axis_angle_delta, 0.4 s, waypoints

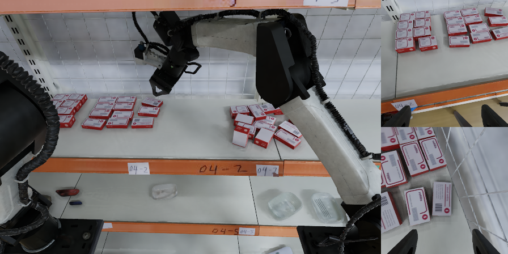R 440 126 88, 30 48 -82, 93 -34 15, 63. L 165 415 137, 74 -13 -65, -17 -99 1, 80. Camera -178 -6 473, 74 5 -67, 4 -100 -3

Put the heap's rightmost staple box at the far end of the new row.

right position: 0.0 0.0 -0.4; rotation: -0.71 0.69 0.13 0.7; gripper: 6.3
left position: 0.0 0.0 0.0; rotation: 0.93 -0.36 0.05 0.1; gripper: 8.0
